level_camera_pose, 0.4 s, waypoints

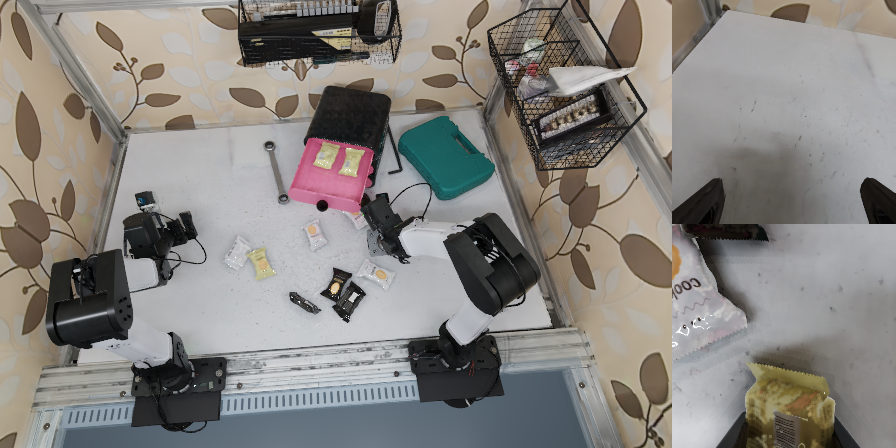R 118 952 501, 2 88 48, 99 -9 12, 40. L -436 899 534, -13 52 85, 97 -11 21, 90. Camera 969, -1 87 50, 100 1 0
R530738375502588548599491512040 L391725383487552585597489521090

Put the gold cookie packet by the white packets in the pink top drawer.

R529735376501587549599492512036
